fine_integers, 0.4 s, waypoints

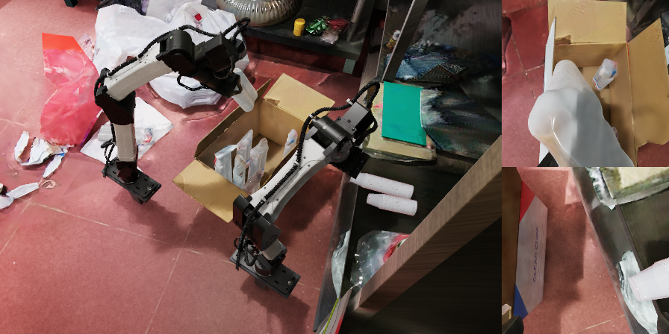R 272 -322 461, 48 0 -88, -2 -100 -1, 94. L 281 27 510, 59 -16 -79, -10 -99 12, 36. Camera -335 -450 1314, 44 30 -84, 57 -82 1
27168,-32237,46132,-30362,350,-7719,9400,28147,2701,50958,28385,-890,9470,3560

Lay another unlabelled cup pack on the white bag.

27164,-32230,46145,-30359,345,-7722,9400,27741,3813,52643,28031,-891,10067,0
